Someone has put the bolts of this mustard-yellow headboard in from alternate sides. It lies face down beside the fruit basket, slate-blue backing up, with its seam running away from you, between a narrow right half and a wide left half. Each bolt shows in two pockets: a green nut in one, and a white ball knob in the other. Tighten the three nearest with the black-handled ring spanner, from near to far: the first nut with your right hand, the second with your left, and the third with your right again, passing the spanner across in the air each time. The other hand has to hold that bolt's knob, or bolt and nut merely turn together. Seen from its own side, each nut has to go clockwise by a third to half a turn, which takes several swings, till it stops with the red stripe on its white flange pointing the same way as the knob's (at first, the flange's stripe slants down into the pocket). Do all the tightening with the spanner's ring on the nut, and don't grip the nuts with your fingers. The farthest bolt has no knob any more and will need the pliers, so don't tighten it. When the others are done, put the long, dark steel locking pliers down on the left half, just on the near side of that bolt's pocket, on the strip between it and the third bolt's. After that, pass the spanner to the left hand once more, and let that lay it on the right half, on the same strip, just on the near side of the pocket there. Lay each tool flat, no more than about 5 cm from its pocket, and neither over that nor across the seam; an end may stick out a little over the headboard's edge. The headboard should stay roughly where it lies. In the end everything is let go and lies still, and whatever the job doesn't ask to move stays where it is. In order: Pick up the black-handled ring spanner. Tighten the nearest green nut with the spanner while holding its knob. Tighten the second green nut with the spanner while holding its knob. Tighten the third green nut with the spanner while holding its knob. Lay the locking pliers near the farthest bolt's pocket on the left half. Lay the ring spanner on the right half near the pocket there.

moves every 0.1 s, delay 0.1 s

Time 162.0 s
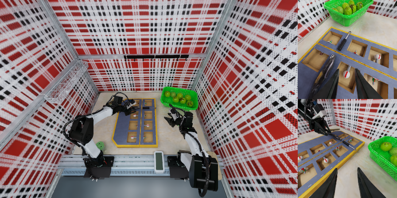C550 R536683358434534567571499570043 L467692379572561533542500409036

hold
hold
hold
hold
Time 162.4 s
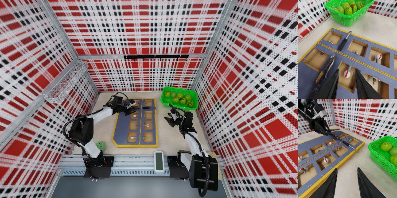C550 R536683358434534567571499570043 L467692379571561533542500409036

hold
hold
hold
hold
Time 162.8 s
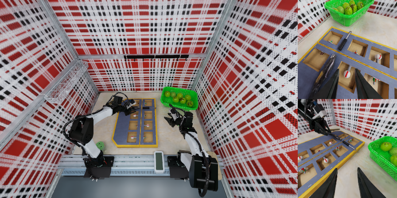C550 R536683358434534567571499570043 L467692379571561533542500409036

hold
hold
hold
hold
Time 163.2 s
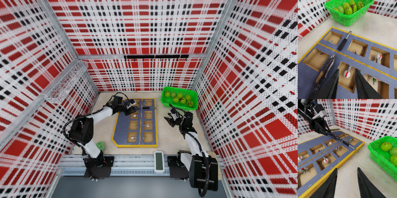C550 R536683358434534567571499570043 L467692379571562533542500409036

done
